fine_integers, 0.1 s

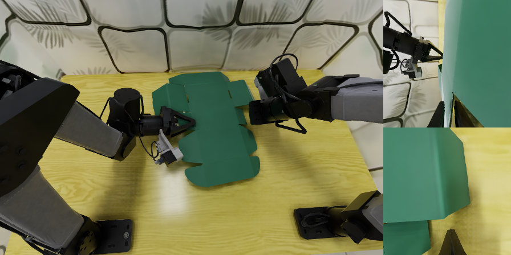R 315 -162 34, 41 1 -91, 7 -100 2, 0. L 274 53 61, 12 -96 -24, -4 24 -97, 14. Camera 50 75 521, 42 -5 -91, -6 -100 3
31483,-16234,3413,30698,1120,6556,0,27424,5284,6071,-1565,24182,-18894,1403

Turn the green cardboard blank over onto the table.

31129,-19015,7608,30904,1762,6303,0,28000,4960,7735,-1542,23915,-19201,440
